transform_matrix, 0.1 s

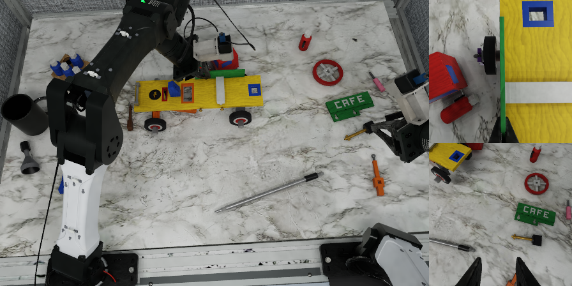R 235 -310 212, 58 33 -74, 49 -87 0, 35. L 438 34 108, -1 -52 -85, -100 1 1, 4. Camera -24 27 790, 38 -1 -93, -5 -100 -1
right matrix: 0.649 0.488 0.583 0.235 0.361 -0.873 0.329 -0.310 0.669 -0.003 -0.743 0.212; gripper: 0.035
left matrix: -0.008 -1.000 -0.012 0.438 -0.854 0.013 -0.520 0.034 0.520 0.006 -0.854 0.108; gripper: 0.004

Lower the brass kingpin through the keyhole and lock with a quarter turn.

right matrix: 0.650 0.488 0.583 0.236 0.362 -0.873 0.327 -0.310 0.668 -0.002 -0.744 0.212; gripper: 0.037
left matrix: -0.011 -1.000 -0.010 0.440 -0.856 0.014 -0.517 0.036 0.518 0.003 -0.856 0.101; gripper: 0.000
